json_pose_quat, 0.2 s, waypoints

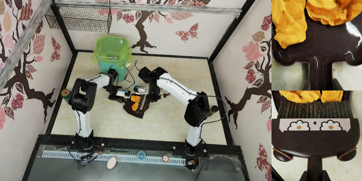R 259 -69 143, -2 -5 -100, 97 -26 -1, 21. L 306 133 25, -13 -46 -88, -96 27 0, 29. Camera -177 28 983, 51 1 -86, 5 -100 2
{"right": {"position": [0.259, -0.069, 0.143], "rotation": [0.013, 0.793, 0.609, -0.022], "gripper": 0.021}, "left": {"position": [0.306, 0.133, 0.025], "rotation": [0.196, 0.586, -0.772, 0.150], "gripper": 0.029}}

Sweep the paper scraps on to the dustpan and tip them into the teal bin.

{"right": {"position": [0.258, -0.053, 0.130], "rotation": [0.002, 0.792, 0.610, -0.026], "gripper": 0.000}, "left": {"rotation": [0.195, 0.586, -0.772, 0.150], "gripper": 0.000}}
